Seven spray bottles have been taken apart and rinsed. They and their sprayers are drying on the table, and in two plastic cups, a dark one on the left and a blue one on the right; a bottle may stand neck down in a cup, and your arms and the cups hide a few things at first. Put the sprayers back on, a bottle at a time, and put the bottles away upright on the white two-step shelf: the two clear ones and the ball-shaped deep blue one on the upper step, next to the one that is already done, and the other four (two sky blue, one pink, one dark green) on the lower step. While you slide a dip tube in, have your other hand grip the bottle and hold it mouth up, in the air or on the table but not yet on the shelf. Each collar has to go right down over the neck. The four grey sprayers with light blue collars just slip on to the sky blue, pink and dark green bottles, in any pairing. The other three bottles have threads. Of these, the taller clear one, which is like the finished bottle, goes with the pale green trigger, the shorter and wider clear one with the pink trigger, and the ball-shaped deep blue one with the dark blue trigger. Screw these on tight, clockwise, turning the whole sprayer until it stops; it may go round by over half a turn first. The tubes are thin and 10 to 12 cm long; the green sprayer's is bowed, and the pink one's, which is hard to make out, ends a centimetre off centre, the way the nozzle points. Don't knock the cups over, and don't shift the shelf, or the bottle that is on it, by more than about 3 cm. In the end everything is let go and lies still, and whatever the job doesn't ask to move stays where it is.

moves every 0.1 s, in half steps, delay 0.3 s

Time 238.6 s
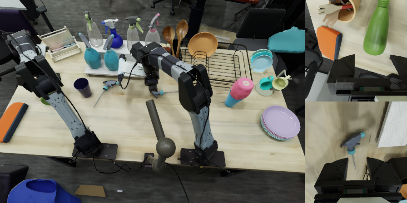C561 R506691383515597518499482598048 L363690374483594469597521513092

R517522475481496489500
R517524475481496489500
R517524475481498489500
R517524475481498489500
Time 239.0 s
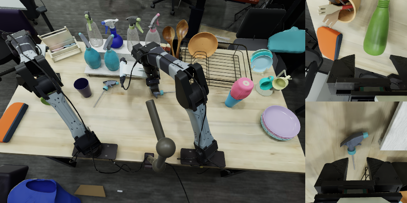C561 R508695384519597512493489599048 L363690374483594469597522514092

R517520477483498491500
R515514479488498493500
R511504487492500496500
R506500494
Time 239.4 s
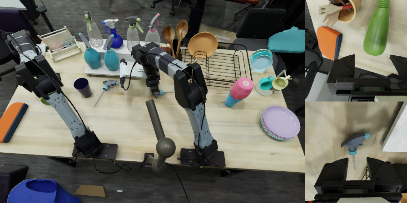C561 R509697383521597510492491599048 L363690374483594469597522514092

hold
hold
hold
hold
